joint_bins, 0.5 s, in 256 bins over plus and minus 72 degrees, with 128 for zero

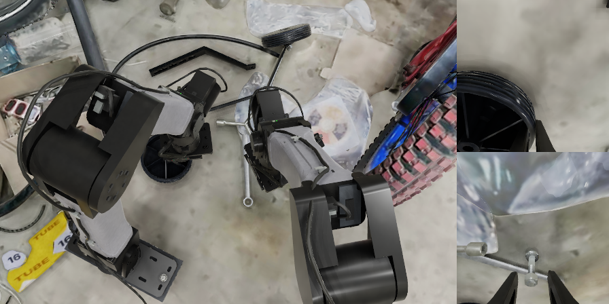R joints 37 120 68 -37 0 74, 277 22 47, 0 1 -100, -62 -79 0, 34. L joints -1 107 41 -24 1 -35, 247 190 28, -2 0 -100, 56 -83 -1, 8. Camera 90 17 851, 23 11 -97, 45 -89 0

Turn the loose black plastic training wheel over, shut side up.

131 109 119 131 123 130 137 134 121 140 102 135 126 0
